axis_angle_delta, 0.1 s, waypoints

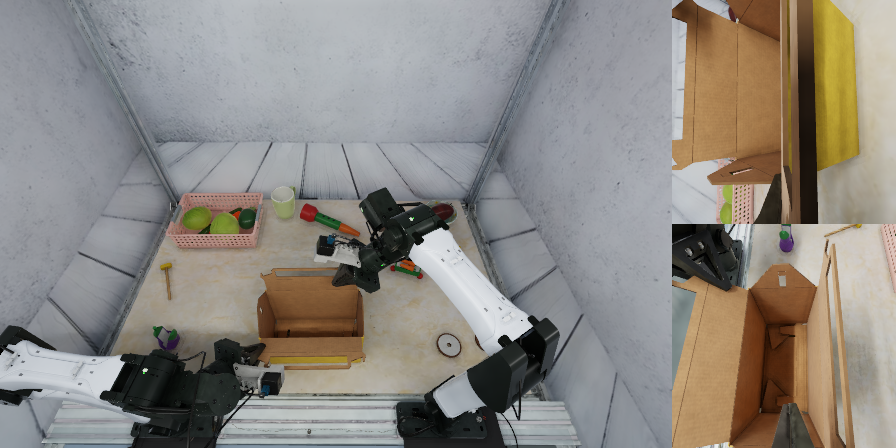R 212 -62 282, -7 66 -75, 100 4 -6, 0. L 100 102 197, 67 -50 -55, -64 -2 -77, 2. Camera -145 -56 875, 66 0 -75, 0 -100 1

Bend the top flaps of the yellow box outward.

right position: 3.8 0.0 -0.2; rotation: 0.02 -0.87 -0.50 2.8
left position: 0.0 0.0 0.0; rotation: 0.16 0.49 0.86 0.1; gripper: 0.0
